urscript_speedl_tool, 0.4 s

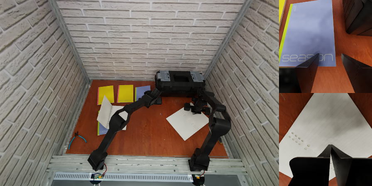R 446 850 477, 0 100 2, 97 0 -24, 0. L 100 843 592, 10 80 59, 99 -11 -1, 48. Camera 890, 1 78 63, 100 -1 0

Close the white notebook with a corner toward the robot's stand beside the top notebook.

speedl(in_tool([0.000, 0.000, 0.001, 0.00, 0.00, 0.00]), a=5) # right
rq_move(255) # right
speedl(in_tool([-0.021, 0.003, 0.026, 0.00, 0.00, 0.00]), a=5) # left
rq_move(113) # left
